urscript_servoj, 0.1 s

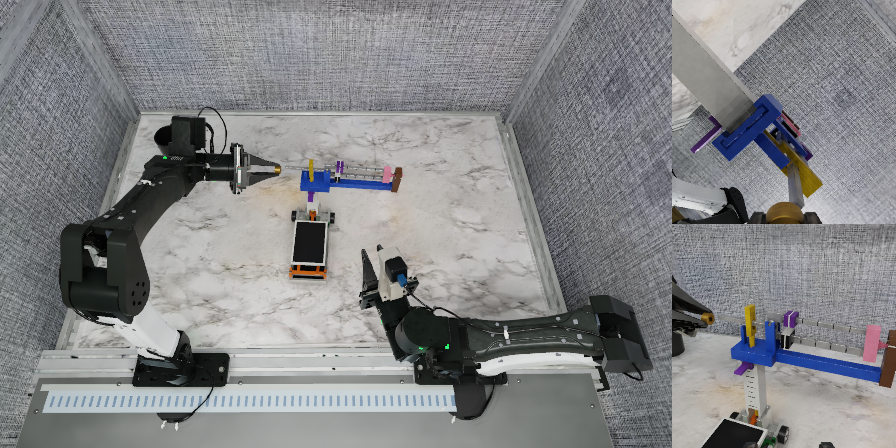R joints 88 47 19 32 71 -3, 165 -97 251, 96 29 2, 29 -96 -1, 28. L joints -7 97 71 -19 66 -93, 377 103 226, 17 -94 -28, 73 -7 68, 18. Camera -144 -15 923, 48 -2 -87, -1 -100 2
servoj([1.5408, 0.8127, 0.3239, 0.5506, 1.2386, -0.0443]) # right
rq_move(179) # right
servoj([-0.1161, 1.6956, 1.2476, -0.3376, 1.1520, -1.6177]) # left
rq_move(206) # left

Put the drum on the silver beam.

rq_move(178) # right
servoj([-0.1294, 1.6939, 1.2758, -0.3430, 1.1157, -1.6322]) # left
rq_move(255) # left
